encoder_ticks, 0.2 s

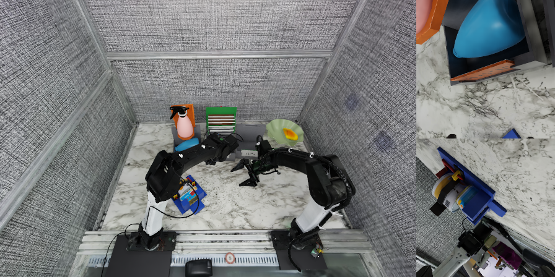R joints 17 98 55 -37 -60 54, 249 -75 108, -17 85 -50, -58 -50 -65, 78. L joints -47 116 97 -70 -45 -28, 356 102 150, 53 48 -70, -12 -78 -62, 50. Camera -156 56 856, 66 1 -75, -1 -100 -2
2241,3161,2673,1628,1364,2664,78,1517,3368,3156,1254,1541,1726,50

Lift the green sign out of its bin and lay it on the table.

2241,3161,2673,1627,1364,2664,78,1488,3365,3137,1368,1406,1863,50
